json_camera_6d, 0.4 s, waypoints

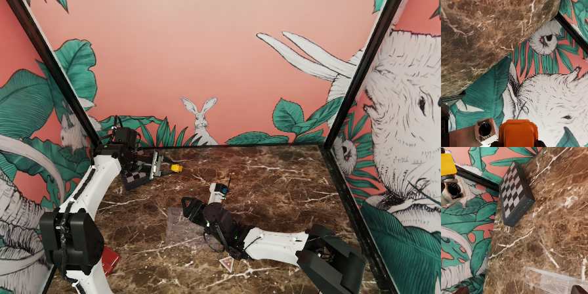R -99 194 805, -62 -31 72, 55 47 68, 71. L -157 73 812, 86 17 47, 14 -98 12, 24. Camera 893, -2 -69 -73
{"right": {"position": [-0.099, 0.194, 0.805], "rotation": [0.552, -0.825, 0.124, 0.555, 0.474, 0.684], "gripper": 0.071}, "left": {"position": [-0.157, 0.073, 0.812], "rotation": [-0.485, 0.036, 0.874, 0.135, -0.984, 0.116], "gripper": 0.024}}

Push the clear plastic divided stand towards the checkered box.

{"right": {"position": [-0.103, 0.244, 0.804], "rotation": [0.439, -0.883, 0.163, 0.777, 0.465, 0.425], "gripper": 0.088}, "left": {"position": [-0.205, 0.077, 0.873], "rotation": [-0.634, -0.291, 0.716, 0.344, -0.936, -0.076], "gripper": 0.018}}
